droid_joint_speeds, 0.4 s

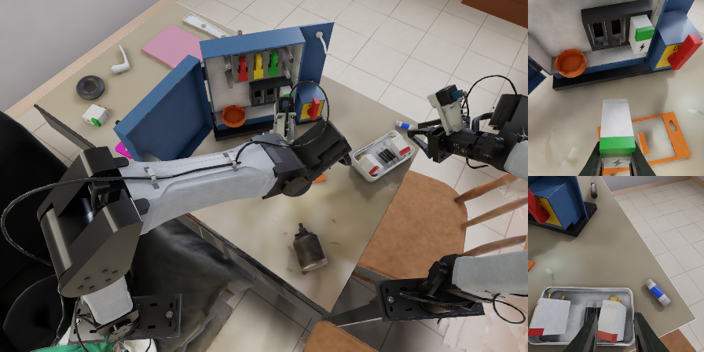R joints -23 81 40 -9 -41 -39, 348 -340 104, 70 42 -58, 51 -86 0, 35. L joints -62 106 79 -36 -42 -51, 302 -11 129, 75 3 -66, 1 -100 -4, 24. Camera -60 53 693, 46 -5 -88, -6 -100 2

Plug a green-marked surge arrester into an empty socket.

[0.00, 0.00, 0.00, 0.00, 0.00, 0.00, 0.63, -0.02, 0.36, -0.14, 1.06, -0.58, 0.24, 0.89]
